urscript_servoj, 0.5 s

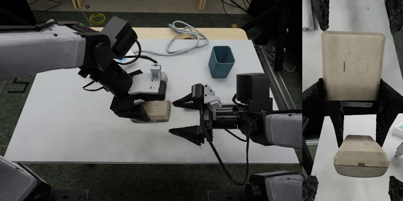R joints 6 71 15 10 -69 -45, 195 -69 99, 14 95 -27, 99 -15 0, 78. L joints -33 90 59 -44 32 62, 216 4 102, -12 -57 -82, -98 18 2, 57. Camera -70 -5 567, 56 0 -83, 0 -100 1
servoj([0.1125, 1.2416, 0.2557, 0.1779, -1.2043, -0.7787]) # right
rq_move(43) # right
servoj([-0.5696, 1.5665, 1.0339, -0.7759, 0.5664, 1.0875]) # left
rq_move(101) # left

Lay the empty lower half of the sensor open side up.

servoj([0.2381, 1.3787, 0.2031, 0.6249, -1.0864, -0.5116]) # right
rq_move(213) # left
